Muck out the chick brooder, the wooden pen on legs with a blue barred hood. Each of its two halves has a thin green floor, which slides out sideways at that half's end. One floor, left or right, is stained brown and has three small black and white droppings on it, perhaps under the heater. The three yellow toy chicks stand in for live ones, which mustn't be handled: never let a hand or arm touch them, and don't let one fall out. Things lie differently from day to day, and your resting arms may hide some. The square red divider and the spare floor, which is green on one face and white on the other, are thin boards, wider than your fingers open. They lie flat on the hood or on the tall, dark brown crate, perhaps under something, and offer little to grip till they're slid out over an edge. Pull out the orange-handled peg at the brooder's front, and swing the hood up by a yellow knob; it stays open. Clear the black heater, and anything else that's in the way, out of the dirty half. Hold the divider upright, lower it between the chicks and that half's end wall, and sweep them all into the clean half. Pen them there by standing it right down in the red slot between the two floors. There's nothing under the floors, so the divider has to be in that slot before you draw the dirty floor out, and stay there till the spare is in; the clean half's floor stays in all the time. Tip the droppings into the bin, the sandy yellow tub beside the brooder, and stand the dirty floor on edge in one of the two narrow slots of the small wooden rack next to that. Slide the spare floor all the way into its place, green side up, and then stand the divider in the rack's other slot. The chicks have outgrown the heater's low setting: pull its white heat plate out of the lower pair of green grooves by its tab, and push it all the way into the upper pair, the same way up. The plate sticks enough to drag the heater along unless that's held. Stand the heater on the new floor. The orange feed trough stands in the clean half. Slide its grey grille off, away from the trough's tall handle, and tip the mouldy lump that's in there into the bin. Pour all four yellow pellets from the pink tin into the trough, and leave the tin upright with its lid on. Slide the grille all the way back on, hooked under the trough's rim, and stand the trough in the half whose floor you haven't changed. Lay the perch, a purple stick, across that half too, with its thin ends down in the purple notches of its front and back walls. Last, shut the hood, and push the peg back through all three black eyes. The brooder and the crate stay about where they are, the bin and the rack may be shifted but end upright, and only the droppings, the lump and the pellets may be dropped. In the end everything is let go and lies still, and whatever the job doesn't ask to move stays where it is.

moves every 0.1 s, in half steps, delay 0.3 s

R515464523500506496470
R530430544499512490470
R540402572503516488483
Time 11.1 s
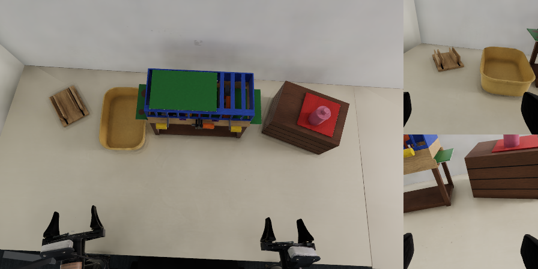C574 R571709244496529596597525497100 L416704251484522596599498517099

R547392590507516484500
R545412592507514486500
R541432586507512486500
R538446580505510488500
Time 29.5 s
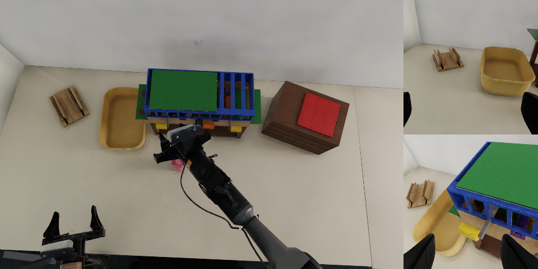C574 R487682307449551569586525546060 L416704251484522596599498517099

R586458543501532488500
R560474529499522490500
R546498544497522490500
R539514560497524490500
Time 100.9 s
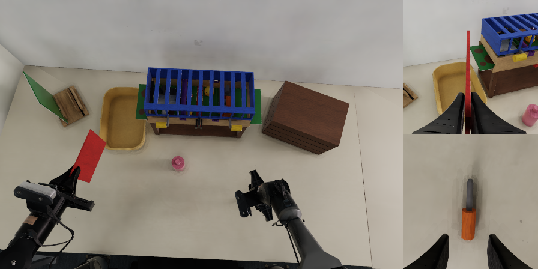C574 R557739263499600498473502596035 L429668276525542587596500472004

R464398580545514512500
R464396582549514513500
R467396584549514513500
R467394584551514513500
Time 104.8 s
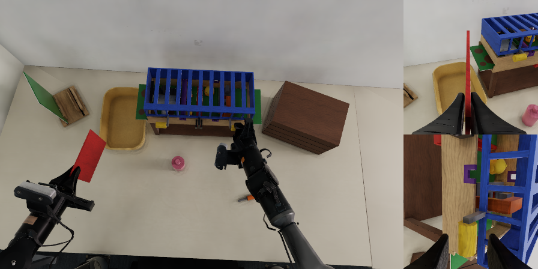C574 R536693311488564576503423564035 L429668276525542587596500472004

R501514512
R502510508
R502510508
R502510508
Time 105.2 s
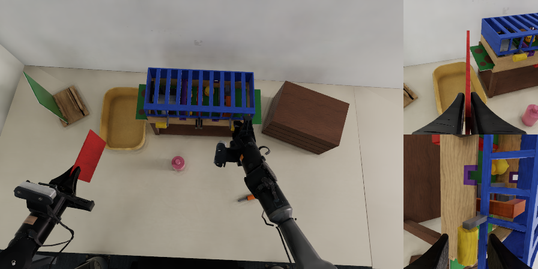C574 R536695313488564576503423564035 L429668276525542587596500472004

R502510506
R502508506
R502506504
hold
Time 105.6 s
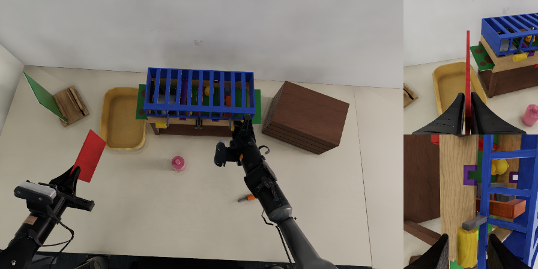C574 R536695314488564576503423564035 L429668276525542587596500472004

hold
hold
hold
R500500500500500500495
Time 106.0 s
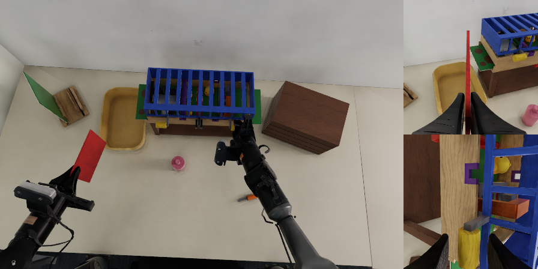C574 R536696314488564576503424564035 L429668276525542587596500472004

R500500500500500500495
R500500500500500500490
R500500500500500500490
R500500500500500500490
R500500500500500500490
R500500500500500500490
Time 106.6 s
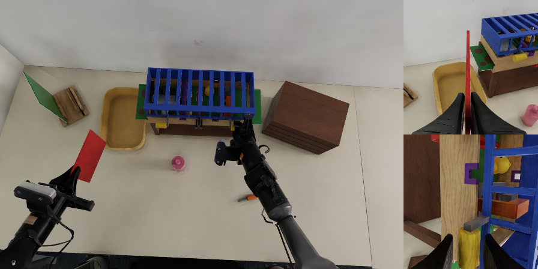C574 R536696314488564576503424564025 L429668276525542587596500472004

R500500500500500500495
R500500500500500500495
R500464504506500500495
R501428510512500499505
